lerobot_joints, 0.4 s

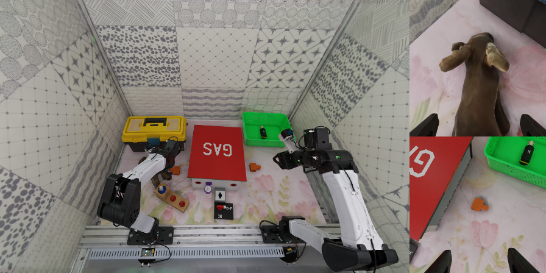R joints 1 61 78 -73 -11 -16, 247 -269 282, 54 20 -82, 34 -94 0, 59. L joints -17 86 55 -46 -39 -56, 306 322 104, 34 54 -77, 72 -68 -15, 84. Camera -132 80 886, 63 -2 -77, -1 -100 2
{"right_j1.pos": 1.3, "right_j2.pos": 61.3, "right_j3.pos": 78.3, "right_j4.pos": -72.7, "right_j5.pos": -10.9, "right_j6.pos": -15.8, "right_grip.pos": 65, "left_j1.pos": -16.8, "left_j2.pos": 85.8, "left_j3.pos": 54.6, "left_j4.pos": -45.5, "left_j5.pos": -38.9, "left_j6.pos": -56.0, "left_grip.pos": 93}

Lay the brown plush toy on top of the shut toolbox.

{"right_j1.pos": 1.3, "right_j2.pos": 61.3, "right_j3.pos": 78.3, "right_j4.pos": -72.7, "right_j5.pos": -10.9, "right_j6.pos": -15.8, "right_grip.pos": 66, "left_j1.pos": -13.4, "left_j2.pos": 89.6, "left_j3.pos": 51.2, "left_j4.pos": -35.8, "left_j5.pos": -36.8, "left_j6.pos": -50.3, "left_grip.pos": 93}
